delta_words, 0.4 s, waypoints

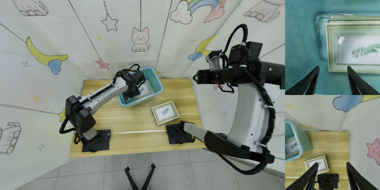R 340 412 251, -2 89 46, 100 0 5, 67. L -56 619 210, -1 100 0, 91 1 41, 67. Camera 722, 4 94 33, 100 -4 0

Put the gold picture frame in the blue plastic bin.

R right 0 open 1 L left 1 up 103 near 9 tipaway 2 tipright 3 open 1
